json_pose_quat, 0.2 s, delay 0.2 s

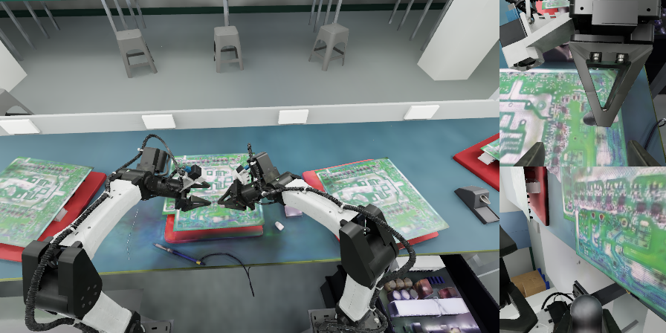R 327 44 182, 2 85 -52, 0 -53 -85, 19. L 341 93 217, 8 -86 -50, -100 -8 -3, 60. Camera -62 -18 830, 64 -4 -77, -6 -100 0
{"right": {"position": [0.327, 0.044, 0.182], "rotation": [0.487, -0.873, 0.002, -0.009], "gripper": 0.019}, "left": {"position": [0.341, 0.093, 0.217], "rotation": [0.329, 0.630, -0.595, 0.376], "gripper": 0.060}}

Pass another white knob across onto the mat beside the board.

{"right": {"position": [0.332, 0.053, 0.204], "rotation": [0.517, -0.856, -0.015, -0.014], "gripper": 0.000}, "left": {"position": [0.331, 0.095, 0.222], "rotation": [0.340, 0.638, -0.585, 0.367]}}
